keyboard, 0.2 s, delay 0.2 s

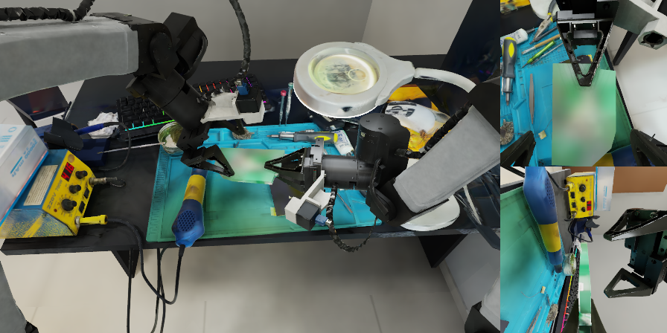R 37 437 389, -97 14 22, -14 -99 4, 8. L -31 406 404, 61 79 -5, -18 8 -98, 92. Camera 551, 0 74 67, 100 0 0

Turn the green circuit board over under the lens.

R> x6
